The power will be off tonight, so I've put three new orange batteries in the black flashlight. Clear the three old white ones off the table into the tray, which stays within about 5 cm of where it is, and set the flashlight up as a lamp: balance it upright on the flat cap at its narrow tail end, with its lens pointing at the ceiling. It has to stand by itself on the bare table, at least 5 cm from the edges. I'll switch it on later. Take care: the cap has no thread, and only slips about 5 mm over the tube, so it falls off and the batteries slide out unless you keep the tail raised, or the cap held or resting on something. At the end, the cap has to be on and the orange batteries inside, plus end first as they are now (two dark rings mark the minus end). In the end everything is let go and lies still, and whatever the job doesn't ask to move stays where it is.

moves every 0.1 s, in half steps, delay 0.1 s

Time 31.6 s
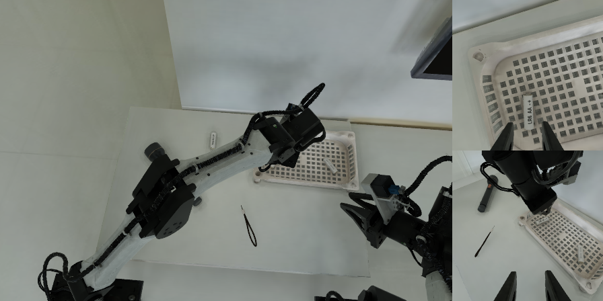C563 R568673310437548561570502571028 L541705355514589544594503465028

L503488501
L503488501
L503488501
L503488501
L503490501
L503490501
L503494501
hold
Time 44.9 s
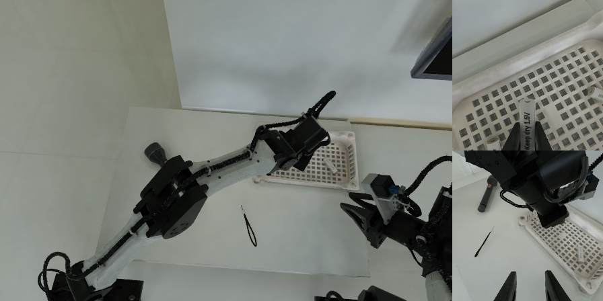C563 R568673310437548561570502571028 L555710359532580551585500447014

L515544508504504498515
L512546505503504501509
L509548505
L506546504
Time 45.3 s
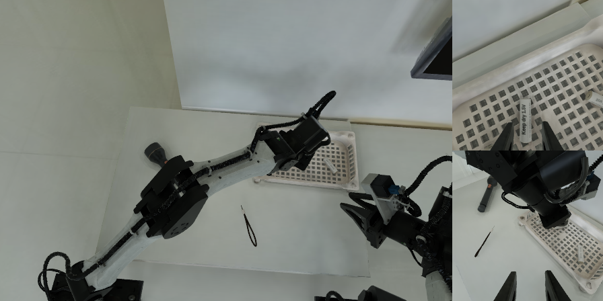C563 R568673310437548561570502571028 L557711360534578553584500446028

L505536502
L505488502
L505442502
L505408502
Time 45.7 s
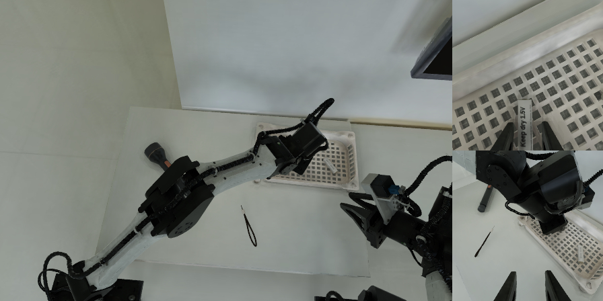C563 R568673310437548561570502571028 L556718360532579552584501445028

L503386501
L496410497
L489440492
L483470488496498506500
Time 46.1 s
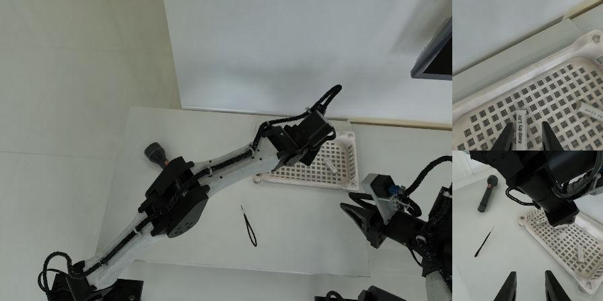C563 R568673310437548561570502571028 L559706362536576554584499445028

L483474488496498506500
L488470490
L489468492
L493466495
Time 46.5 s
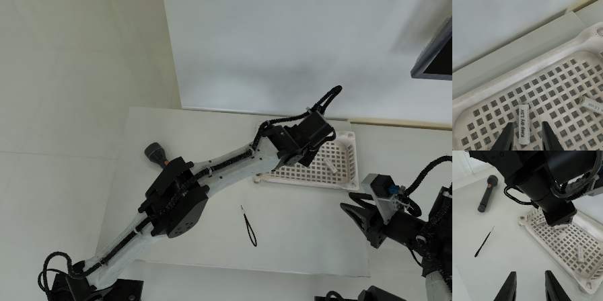C563 R568673310437548561570502571028 L558707361533578552584501445028

L496468497
L497470499
L500474500
L500476500
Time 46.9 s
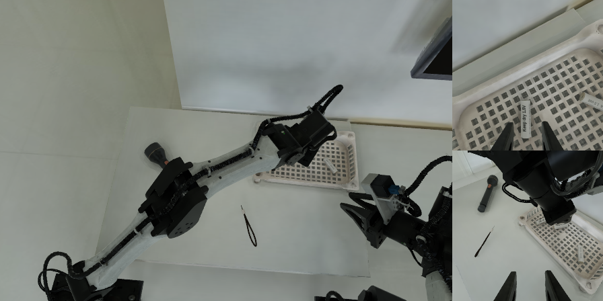C563 R568673310437548561570502571028 L557706361532580552584502445028

L503476501502500495500
L504478503502500495500
L504486503
hold
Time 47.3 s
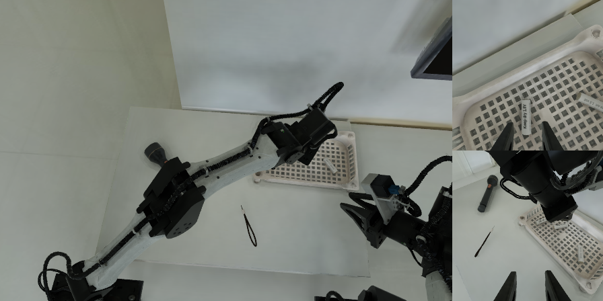C563 R568673310437548561570502571028 L557703361532579552584502445028

L503506501
L500508500
L500506500
L500506500
L500506500
L500506500
L500506500
L500506500
L500506500
L481508498493492499500
L462508496486486498500
L434508493477476498500
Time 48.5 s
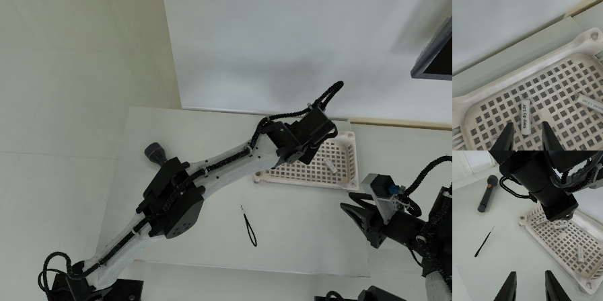C563 R568673310437548561570502571028 L556703360532579552584501446028

L417500490469470495500
L427494496474474497500
L419498498472472498507
L412510490466470499507
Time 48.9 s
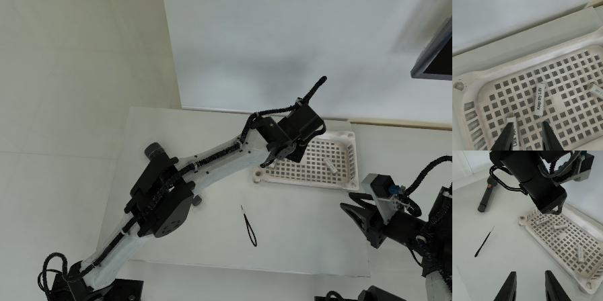C563 R568673310437548561570502571028 L548702360529583547590493457029

L426520481468478503500
L418518483466474503500
L411516482465472502500
L423516480468478503500
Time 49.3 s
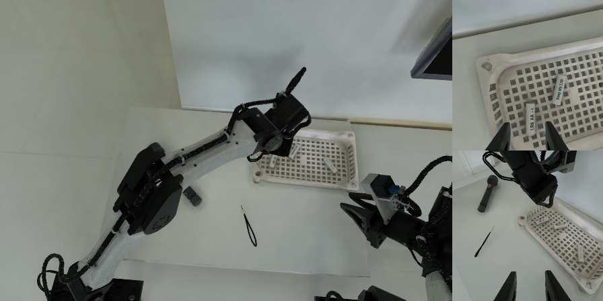C563 R568673310437548561570502571028 L539702359525588541594488469034

L416512479468474503505
L412512479465472502505
L425516475468478503500
L417514476465474502500
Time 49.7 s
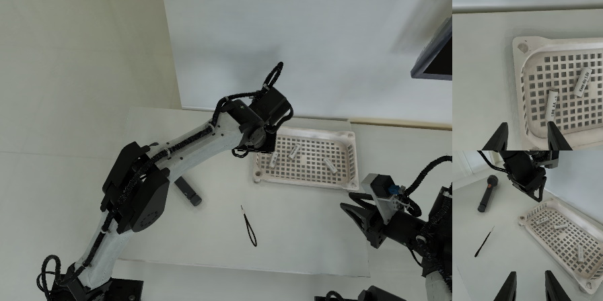C563 R568673310437548561570502571028 L527702358521593532597483485038

L412514475462472503500
L423514471466478503500
L416514470464474504505
L410514467461472502505
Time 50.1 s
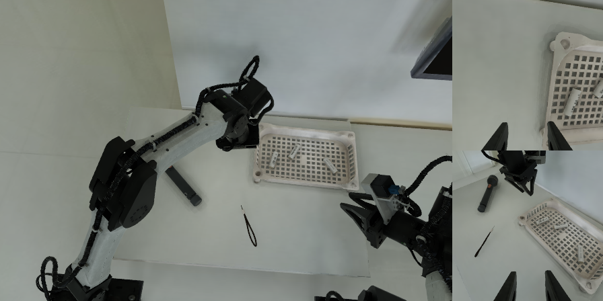C563 R568673310437548561570502571028 L517702359518596523598481500040

L426514468466478503500
L415512468463476503500
L412512466459474503500
L425512461463478503500
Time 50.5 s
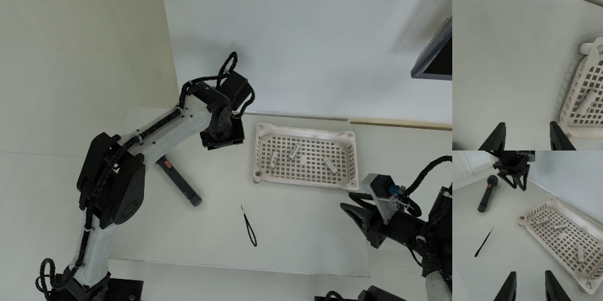C563 R568673310437548561570502571028 L507703358518597514597480515043

L417512463461476502505
L413512456456474502505
L428510458461478502500
L419510458459476503500
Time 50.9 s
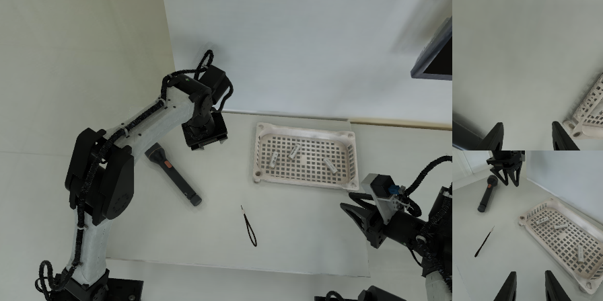C563 R568673310437548561570502571028 L496703358518598504594482530047

L414508453456474502500
L430508452461478502500
L421506452458476501506
L423504449457476499506
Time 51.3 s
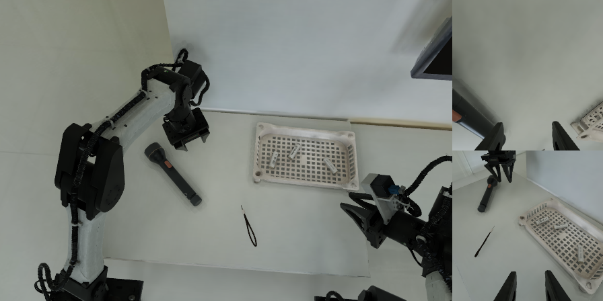C563 R568673310437548561570502571028 L486704358519598495589485543047

L432504449460478500500
L435502450460480500500
L446502449462482499500
L452502448462484499500
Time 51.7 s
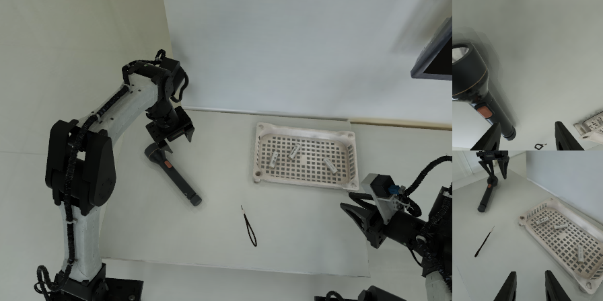C563 R568673310437548561570502571028 L476704357521597487583489555053

L455504451464486500500
L463504452465488502500
L472506453469492500500
L476508456469492500500
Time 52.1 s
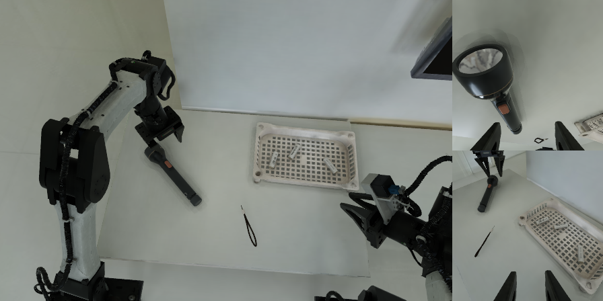C563 R568673310437548561570502571028 L470704356523596482579492561053

L477508458470492499500
L475508459469490500500
L473510460469490500500
L477510458469492500500
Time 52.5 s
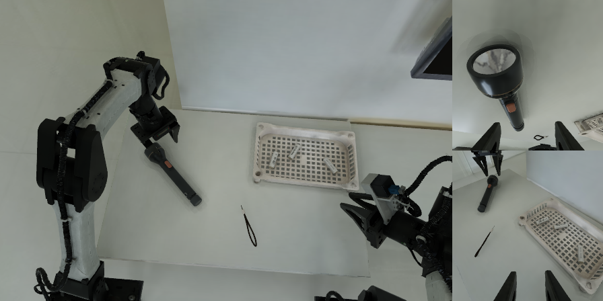C563 R568673310437548561570502571028 L468703356524595480577493563053

L482512460471494501500
L489512461473496500500
L492512462473498500500
L492512462473498500500
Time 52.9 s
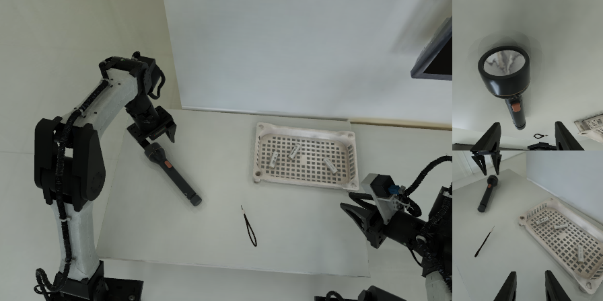C563 R568673310437548561570502571028 L466703355525594479576494565053

L492512462474498502500
L492512466476498501500
L494512474480498501500
L496508482487500502500
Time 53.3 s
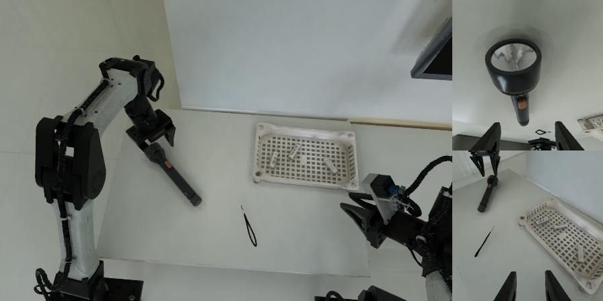C563 R568673310437548561570502571028 L466704352525593472575499566053

L497500490
L500496496
hold
hold
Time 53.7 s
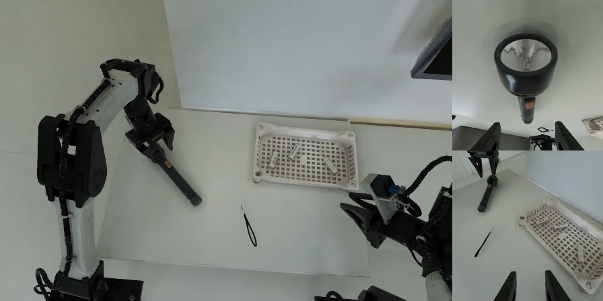C563 R568673310437548561570502571028 L465705350525591468575503566053

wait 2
L504516496
L508532489
L511548486
L513552489
L517546498510500497500
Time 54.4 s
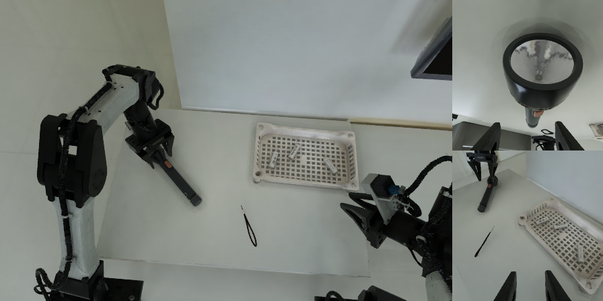C563 R568673310437548561570502571028 L464709347524590464575506566053

L520534504512500496500
L520528508512498496493
L518524509512498496493
L517524507510498497500
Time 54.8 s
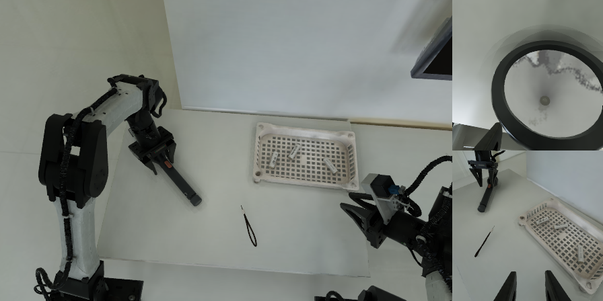C563 R568673310437548561570502571028 L465714346524590464575506566050

L517522503510498497500
L515520504510498497500
L515520504508498498500
L516518505510498497500
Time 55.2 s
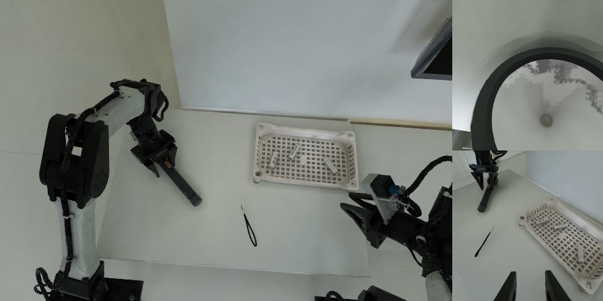C563 R568673310437548561570502571028 L466717345524590465575506566047

L514514506510498497500
L513512505508498498500
L512506505508498498500
L512506505508500498500
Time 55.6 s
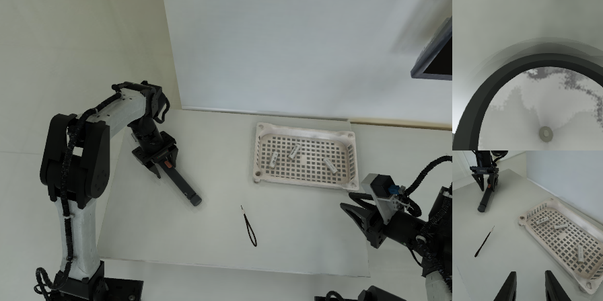C563 R568673310437548561570502571028 L467718345524591466575505566047

L512504505508500498460
L512504505508500498460
L506502504506500499475
L506502504504500500475
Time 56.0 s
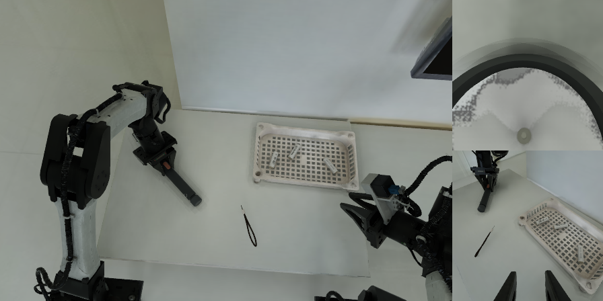C563 R568673310437548561570502571028 L467719345525591467575504566026

L506502504504500500475
L504502504
L502502504
L500502504
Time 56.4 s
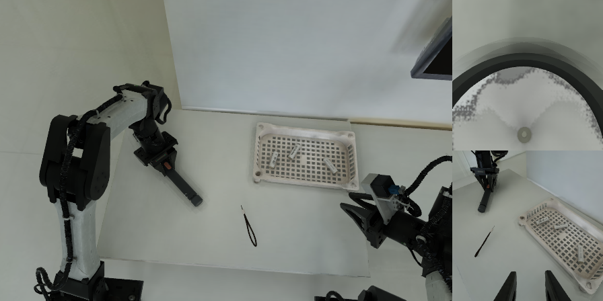C563 R568673310437548561570502571028 L468719345525591468574503567026

L500502504
L500502504
L500502504
L500502504
L500502504
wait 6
L498502501500500500514
L498502501500500500509
L498500501500500500507
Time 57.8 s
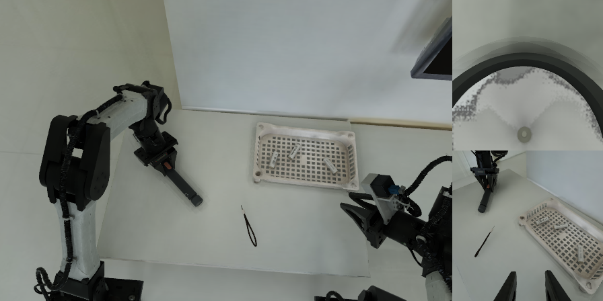C563 R568673310437548561570502571028 L468719345525591468574503567026

L496498493
L496498491
L496498491
L496498491
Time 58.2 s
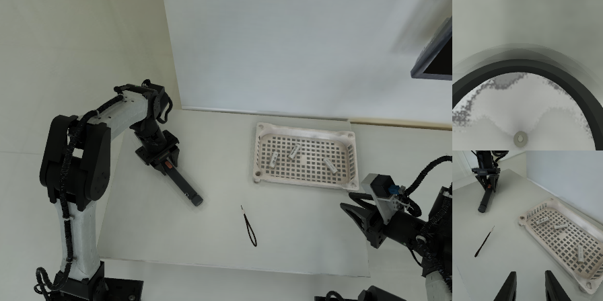C563 R568673310437548561570502571028 L469719347526592471575500567035

L498496487497498504500
L501494484501496506500
L503492483501496506500
L505488491504496504500
L502486499505496502500
L499486503505496502500
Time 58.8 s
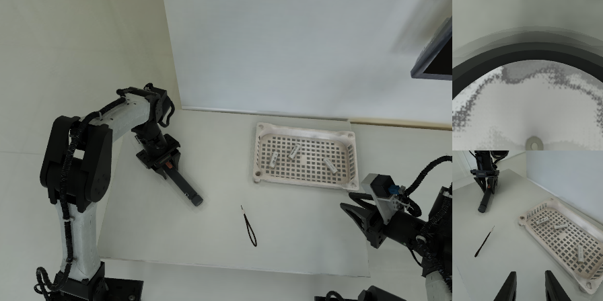C563 R568673310437548561570502571028 L469720344524592469574503567035

L500486504505496502500
L500486504505496502466
L500486504504498500466
L501488502504498500480
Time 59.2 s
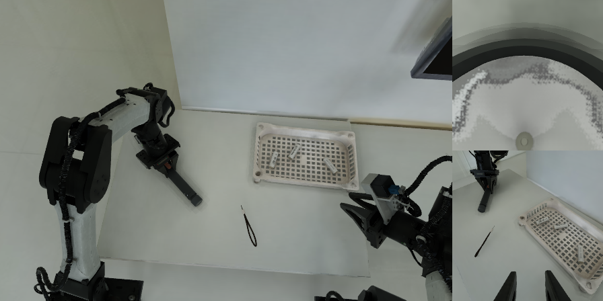C563 R568673310437548561570502571028 L469720344524592470574503568022

L503490501504500498480
L503492501502500499480
L504494503
L503498501
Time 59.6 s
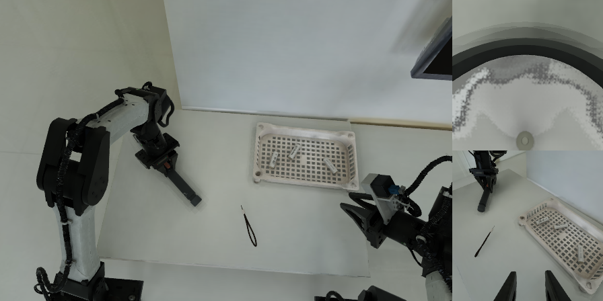C563 R568673310437548561570502571028 L469719344523593472573503568021

hold
hold
hold
hold
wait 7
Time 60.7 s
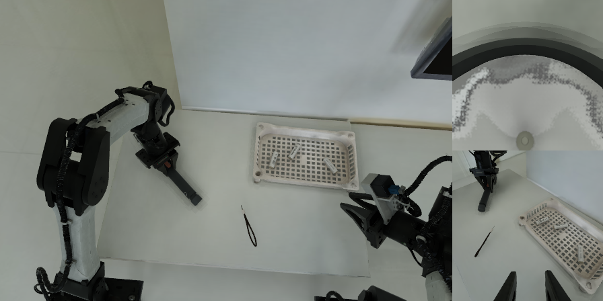C563 R568673310437548561570502571028 L469718345523593472573502568021

hold
L499502498
L501506497
L501508497
L502510495
L504510494
L505510491500500500490
L503510492
L501512493
L499512494
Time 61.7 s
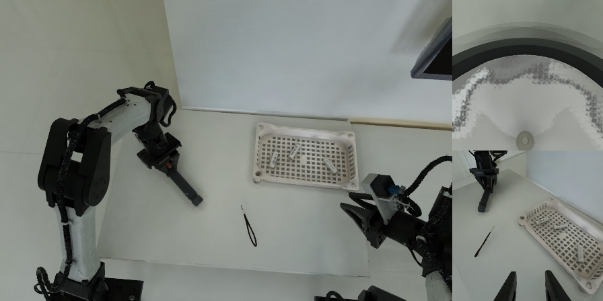C563 R568673310437548561570502571028 L470718344523593472574502567021

L499510494
L500510496
L500510496
L499508498
L500504500
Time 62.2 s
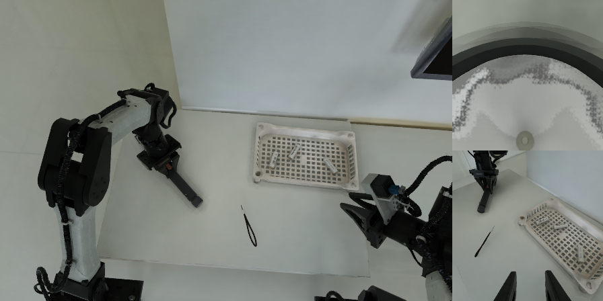C563 R568673310437548561570502571028 L470719343523593471574503568021

hold
hold
hold
hold
